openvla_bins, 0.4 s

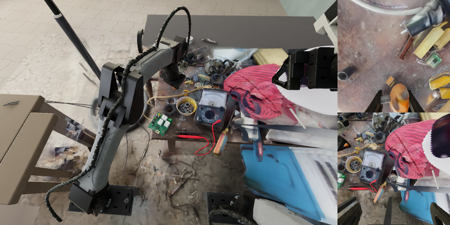R 287 -72 302, 5 -4 100, 100 3 -5, 93. L 29 -133 684, 14 32 94, 78 55 -30, 33. Camera 564, -2 -46 -89

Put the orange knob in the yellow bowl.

128 128 128 128 128 128 255 125 121 104 128 129 128 0
